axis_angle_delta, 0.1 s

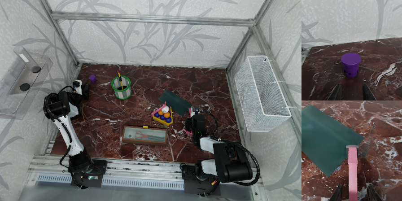R 308 -270 34, 79 3 -62, 5 -100 2, 31. L 506 429 44, 97 -23 -9, -24 -97 0, 30. Camera -139 -43 972, 51 3 -86, 6 -100 0

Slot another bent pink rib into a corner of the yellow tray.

right position: 1.7 0.3 0.8; rotation: 0.38 -0.91 0.17 2.6; gripper: 3.2
left rotation: 0.45 -0.67 -0.59 0.1; gripper: 3.0
